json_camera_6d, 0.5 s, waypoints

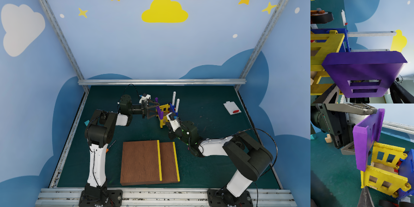R 66 116 905, -59 -35 73, 77 -50 39, 0. L 11 32 923, 100 -2 1, 0 -63 -78, 76. Camera 892, -1 -63 -78
{"right": {"position": [0.066, 0.116, 0.905], "rotation": [-0.225, -0.794, -0.565, 0.772, -0.499, 0.394], "gripper": 0.000}, "left": {"position": [0.011, 0.032, 0.923], "rotation": [-0.017, -0.776, 0.631, -0.005, -0.631, -0.776], "gripper": 0.076}}

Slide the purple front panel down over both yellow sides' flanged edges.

{"right": {"position": [0.066, 0.116, 0.905], "rotation": [-0.223, -0.798, -0.560, 0.770, -0.496, 0.401], "gripper": 0.000}, "left": {"position": [0.011, 0.038, 0.932], "rotation": [-0.023, -0.777, 0.629, 0.003, -0.629, -0.777], "gripper": 0.034}}
